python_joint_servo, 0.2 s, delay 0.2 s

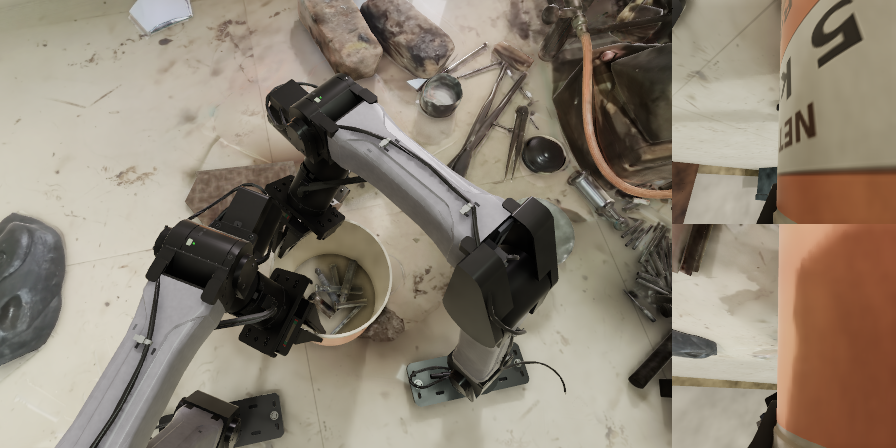R joints 30 107 98 -87 -40 79, 227 52 193, -40 52 -75, -78 -63 -2, 8. L joints -32 72 65 -85 39 -84, 100 28 190, -37 -50 -78, 80 -59 0, 6. Camera 41 11 787, 33 -7 -94, -20 -98 0
right.servo_j([0.527, 1.866, 1.716, -1.519, -0.702, 1.372])
right.gripper.move(0.008)
left.servo_j([-0.555, 1.265, 1.128, -1.490, 0.682, -1.461])
left.gripper.move(0.006)

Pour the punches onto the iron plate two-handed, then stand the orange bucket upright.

right.servo_j([0.516, 1.812, 1.892, -1.556, -0.655, 1.395])
right.gripper.move(0.000)
left.servo_j([-0.576, 1.257, 1.314, -1.567, 0.517, -1.461])
left.gripper.move(0.000)
